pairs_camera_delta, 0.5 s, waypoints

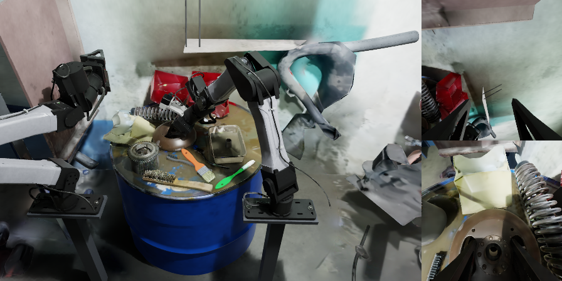R -140 -42 1213, -71 42 57, 25 -61 75, 58. L -331 -234 1004, 4 -72 69, 7 -69 -72, 71. Camera 790, 0 -77 -64

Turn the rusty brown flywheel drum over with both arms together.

R: position x=-19 y=-73 z=-36 rotation rx=+9.3 ry=-6.2 rz=+5.8 grip=-18 | L: position x=-1 y=+3 z=+3 rotation rx=+0.9 ry=+1.7 rz=-2.7 grip=-1
